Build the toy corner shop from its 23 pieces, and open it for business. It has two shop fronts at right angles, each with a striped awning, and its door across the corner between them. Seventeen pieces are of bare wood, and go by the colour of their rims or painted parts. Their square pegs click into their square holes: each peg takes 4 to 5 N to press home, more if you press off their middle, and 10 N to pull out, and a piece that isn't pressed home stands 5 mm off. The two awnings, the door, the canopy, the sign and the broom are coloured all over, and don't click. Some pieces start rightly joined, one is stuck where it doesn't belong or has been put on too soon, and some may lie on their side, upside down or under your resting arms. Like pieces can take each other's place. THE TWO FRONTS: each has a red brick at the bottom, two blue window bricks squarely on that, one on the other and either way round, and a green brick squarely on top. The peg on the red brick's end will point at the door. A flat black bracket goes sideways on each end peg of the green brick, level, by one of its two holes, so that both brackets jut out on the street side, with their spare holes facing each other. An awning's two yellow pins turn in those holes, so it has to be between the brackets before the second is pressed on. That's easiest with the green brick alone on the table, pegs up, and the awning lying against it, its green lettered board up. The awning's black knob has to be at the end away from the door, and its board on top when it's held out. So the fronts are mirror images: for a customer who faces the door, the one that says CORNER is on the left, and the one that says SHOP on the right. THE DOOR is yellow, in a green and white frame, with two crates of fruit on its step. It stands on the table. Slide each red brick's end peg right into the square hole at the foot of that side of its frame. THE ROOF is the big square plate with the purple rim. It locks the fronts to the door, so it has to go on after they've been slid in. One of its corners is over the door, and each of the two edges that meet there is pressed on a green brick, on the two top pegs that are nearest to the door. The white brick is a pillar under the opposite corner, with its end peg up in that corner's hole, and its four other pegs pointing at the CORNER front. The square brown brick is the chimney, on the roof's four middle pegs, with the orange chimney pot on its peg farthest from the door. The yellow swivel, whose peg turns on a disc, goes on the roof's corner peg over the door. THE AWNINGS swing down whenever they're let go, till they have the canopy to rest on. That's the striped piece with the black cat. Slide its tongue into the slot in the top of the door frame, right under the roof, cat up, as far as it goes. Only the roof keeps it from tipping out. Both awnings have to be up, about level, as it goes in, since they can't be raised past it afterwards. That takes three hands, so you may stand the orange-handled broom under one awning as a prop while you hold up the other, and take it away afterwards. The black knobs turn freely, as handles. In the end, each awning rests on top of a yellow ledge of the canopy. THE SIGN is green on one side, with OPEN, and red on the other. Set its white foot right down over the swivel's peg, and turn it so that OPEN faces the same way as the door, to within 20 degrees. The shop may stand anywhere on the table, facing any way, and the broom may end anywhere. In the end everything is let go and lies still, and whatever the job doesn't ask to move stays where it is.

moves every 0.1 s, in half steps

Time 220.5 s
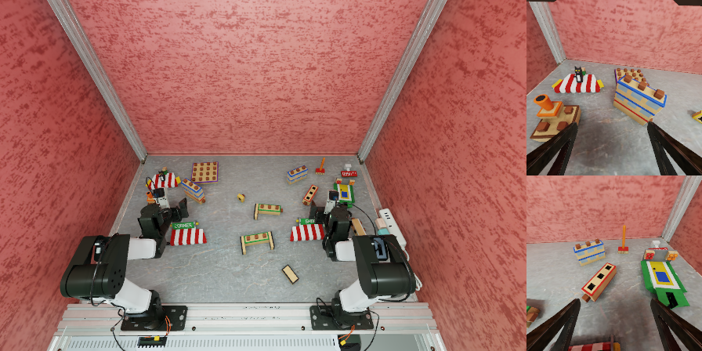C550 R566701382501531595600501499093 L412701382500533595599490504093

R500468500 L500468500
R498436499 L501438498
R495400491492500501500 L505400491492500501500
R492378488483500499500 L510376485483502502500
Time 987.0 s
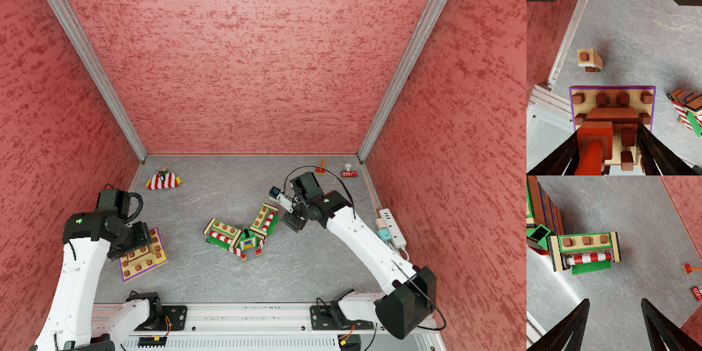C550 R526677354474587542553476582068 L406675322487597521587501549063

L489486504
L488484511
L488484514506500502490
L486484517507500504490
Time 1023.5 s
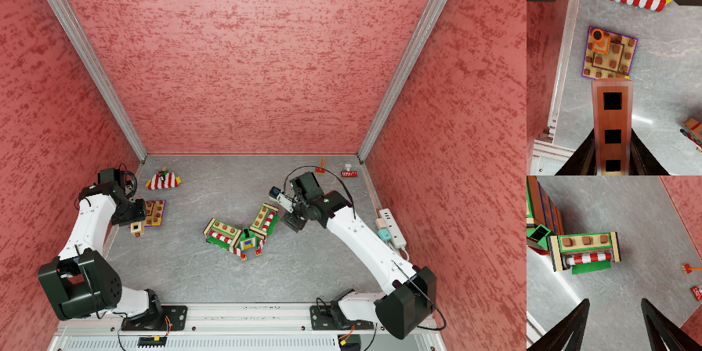C550 R526677354474587542553476582069 L391689354492597524595500531031

L517484567500514500490
L522488570500514500490
L526488587500518500490
L522492570500514500490
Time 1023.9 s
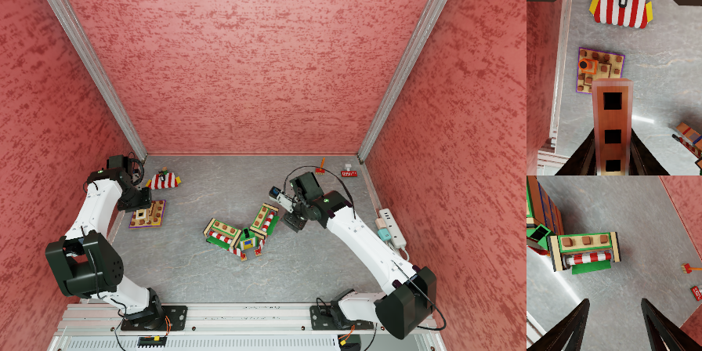C550 R526677354474587542553476582069 L394687365493597524597500525031

L525496567500514500490
L531498570500514500490
L538500586500518500490
L532504568500514500490
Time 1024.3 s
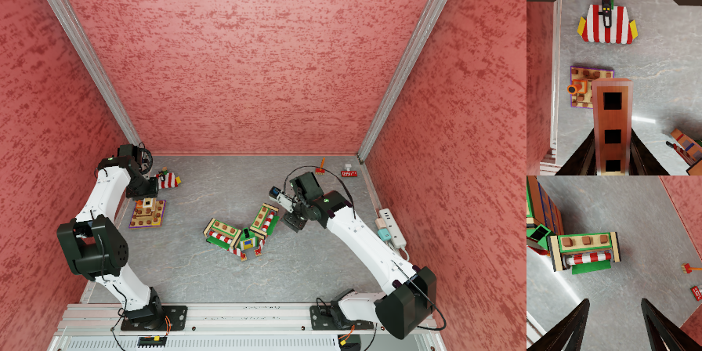C550 R526677354474587542553476582069 L397686377495597525598500518031

L536510563498514499490
L538512563498514499490
L547512581500518500490
L541514563500514500490
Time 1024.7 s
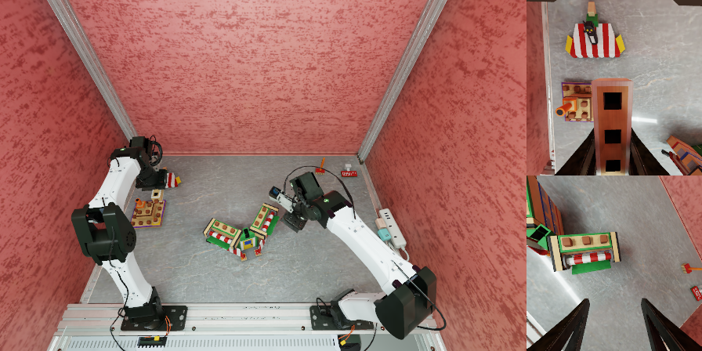C550 R526677354474587542553476582069 L402688387497597525599500512031

L545520558498514499490
L548524558498514499490
L556526573500516500490
L549526557500514500490
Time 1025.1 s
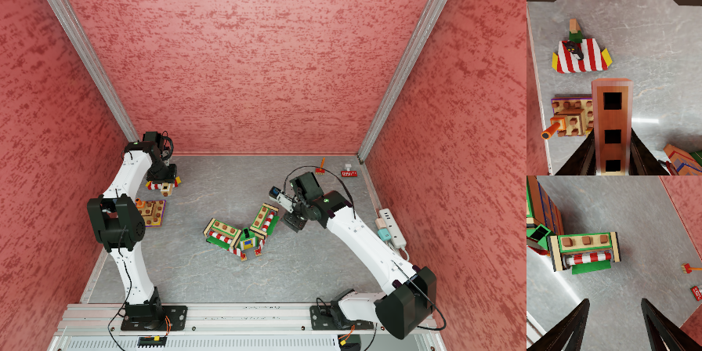C550 R526677354474587542553476582069 L409691396498597525600500506031

L553532549498514499490
L553534549498514499490
L561538561500516500490
L554536548498514499490
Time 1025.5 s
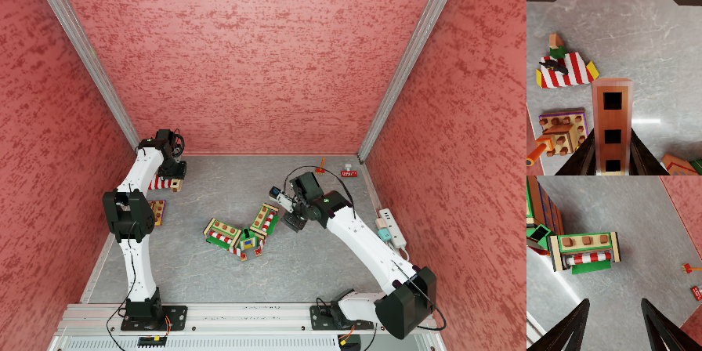C550 R526677354474587542553476582069 L416695405500597526600500500031

L559544541497514500490
L559546539498514499490
L563550547500516500490
L556544536500514500490
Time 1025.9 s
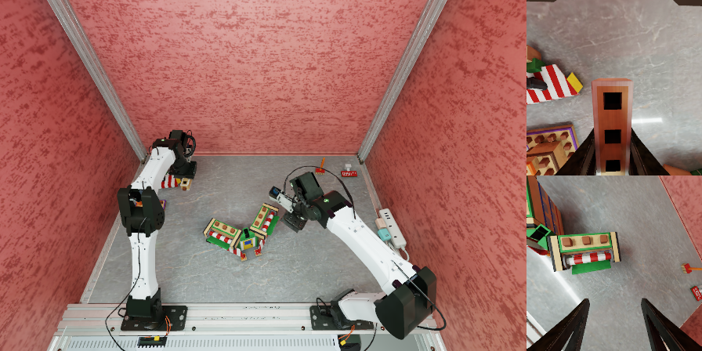C550 R526677354474587542553476582069 L423701410501597525600500494031

L550546531500512500490
L542542525500510500490
L537538528503510500490
L537536528504510498490
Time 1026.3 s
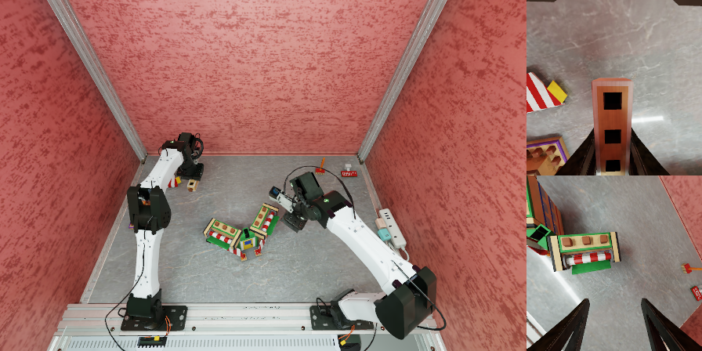C550 R526677354474587542553476582069 L428707412502597523600500491031

L535532524504508498490
L528530523504508498490
L523528519504506498490
L519528518504506498490
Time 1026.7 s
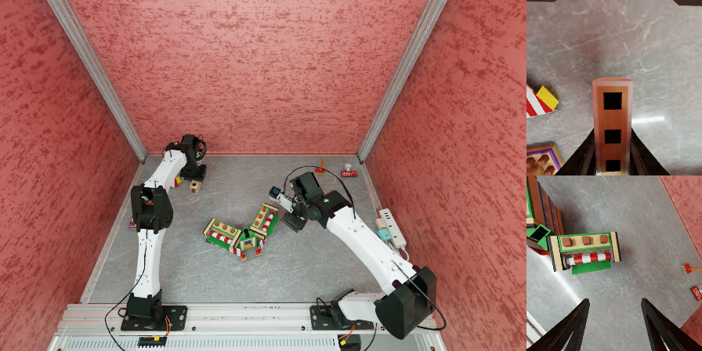C550 R526677354474587542553476582069 L430709414502597523599500489031

L517532514504506498490
L518538510
L517538504
L518522510
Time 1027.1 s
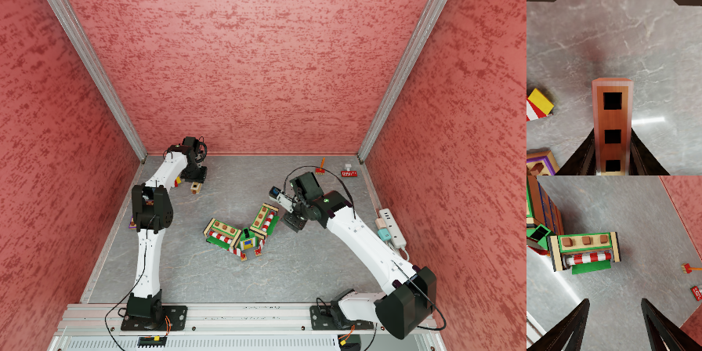C550 R526677354474587542553476582069 L430713414502597523599500489031

L518514510503506500490
L518510510503506500490
L518512510
L518512510
L516512508
L516512508
L516512508
L516512508
L516512508
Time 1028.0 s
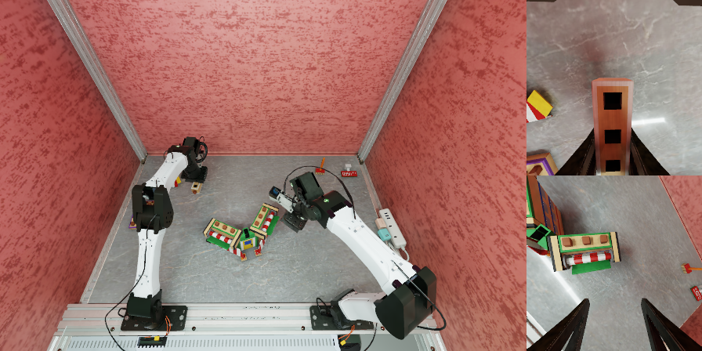C550 R526677354474587542553476582069 L430713414502597524599500489031

L515512507
L511512506
L509512505
L509512505
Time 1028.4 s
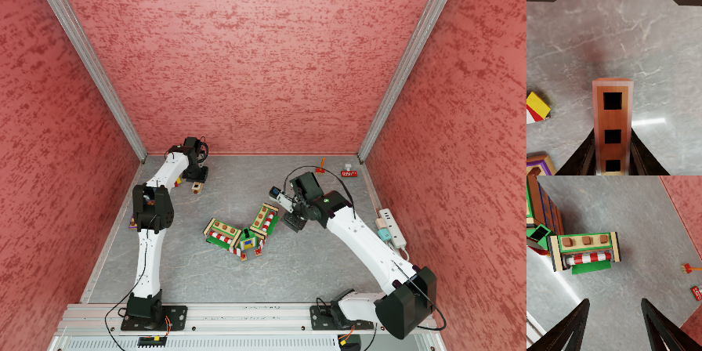C550 R526677354474587542553476582069 L431713415502597525599500488031

L507510504
L507510504
L507510504
L507510504
L507510504
L507508504
L507508504
L507508504
L507508504
L507508504
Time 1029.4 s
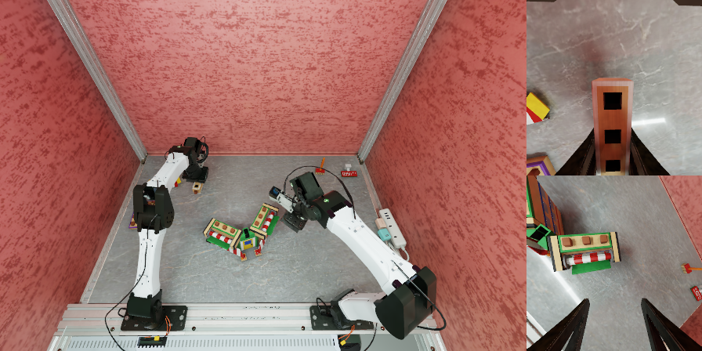C550 R526677354474587542553476582069 L431714415502597524599500488031

L507506504
L505502504
L502498504
L502494504
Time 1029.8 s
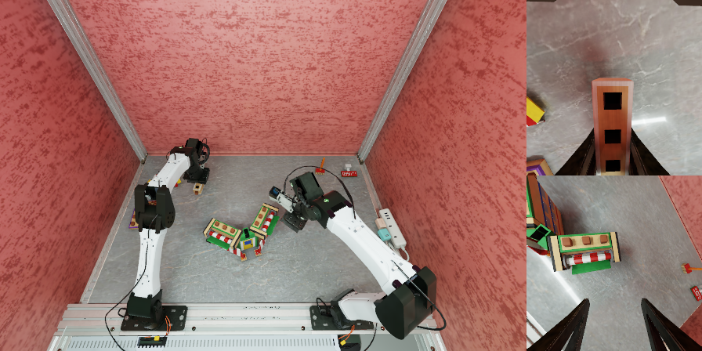C550 R526677354474587542553476582069 L432715415503597524599501487031

L502494504
L500494503
L500494503
L500494503
L500494503
L500494503
L500494503
L500504503
L499512502
L499516502
L498522496
L498522496
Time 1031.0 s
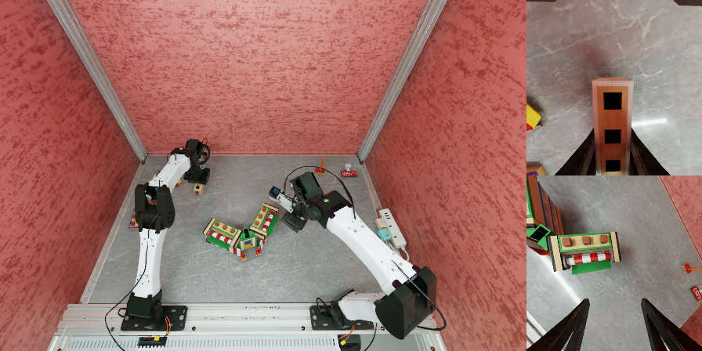C550 R526677354474587542553476582069 L432717415503597525599501487031

L498518496
L498516496
L498516496
L499518494
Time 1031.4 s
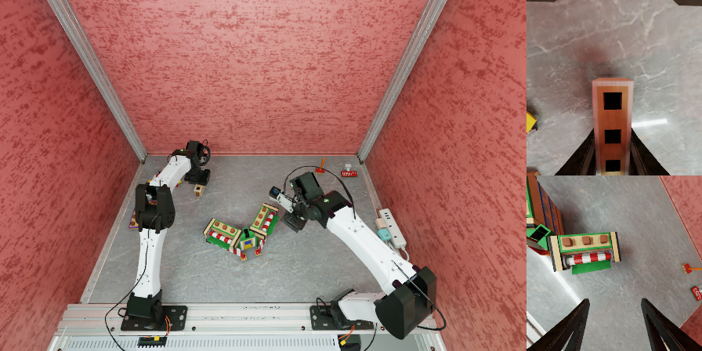C550 R526677354474587542553476582069 L432719415503597525599501487031

L499518494
L498514493
L499510494
L499508494
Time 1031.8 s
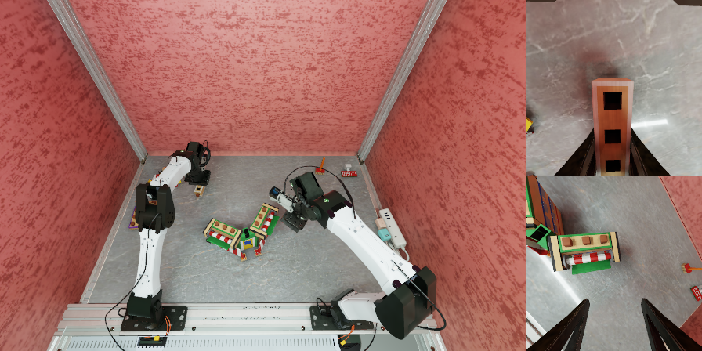C550 R526677354474587542553476582069 L432720416503597525599501487031

L498508493
L498508493
L498508493
L499508492
L499508492
L498508493
L499508492
L499508492
L499508492
L499508492
L498504496
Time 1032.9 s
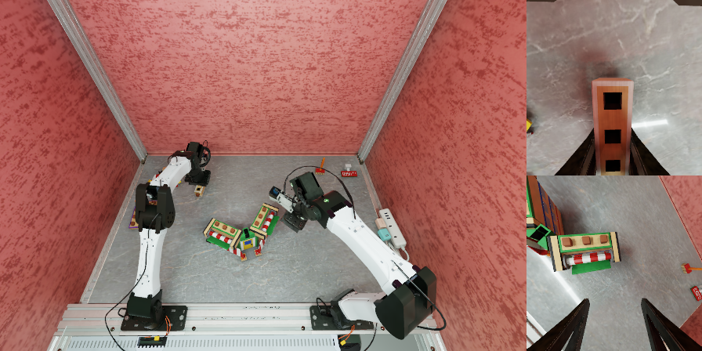C550 R526677354474587542553476582069 L432720415503597525599501487031

L500498500
L499496502498498499528
L499494502498498499528
L498494499498498499519
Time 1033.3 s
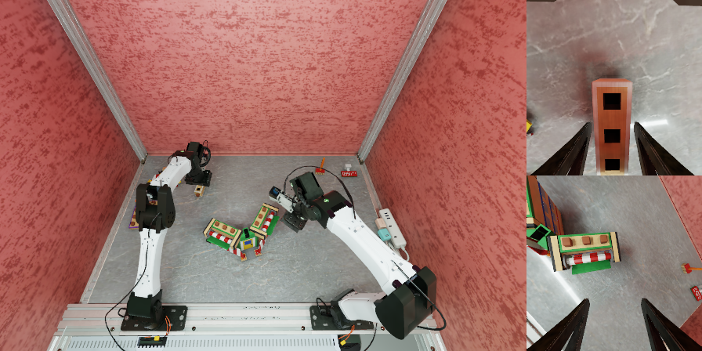C550 R526677354474587542553476582069 L432720416503597526599501487057

L498496499
L498498496
L497498497
L497498497
L497498497
L497498497
L498498496
L498498496
hold
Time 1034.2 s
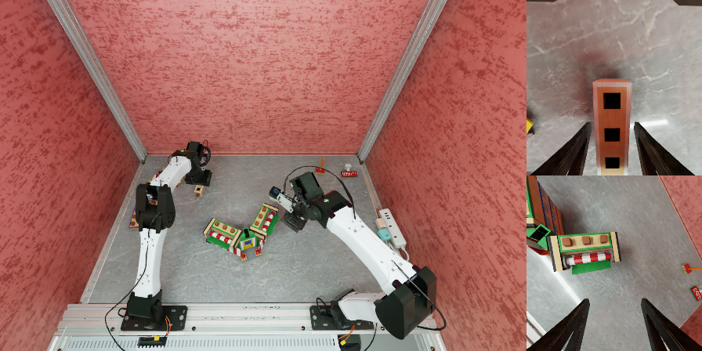C550 R526677354474587542553476582069 L432720416503597526599501487057

hold
L496468492
L496438486
L498412490507498498500
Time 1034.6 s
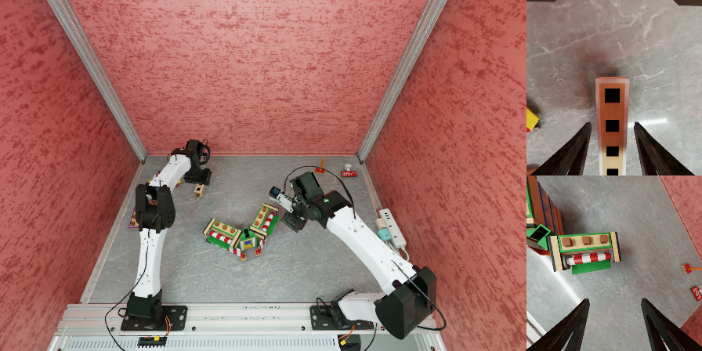C550 R526677354474587542553476582069 L432717416503597525599501487057

L499396494513498497500
L499406510529498496500
L501410530545498493500
L502426538557498490500
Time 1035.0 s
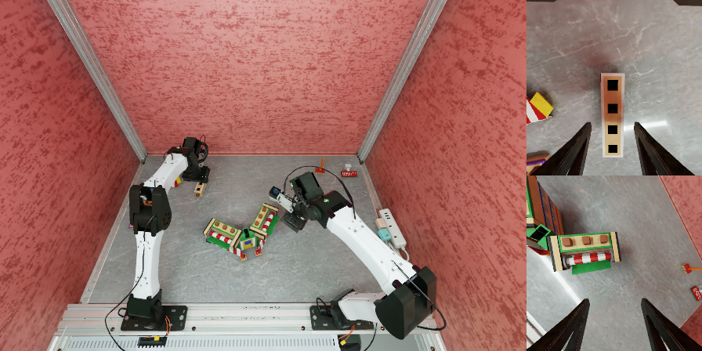C550 R526677354474587542553476582069 L432710414503595532599501487057

L505440551566498490500
L505450551571500489506
L505446551574500489506
L504438542580500488505
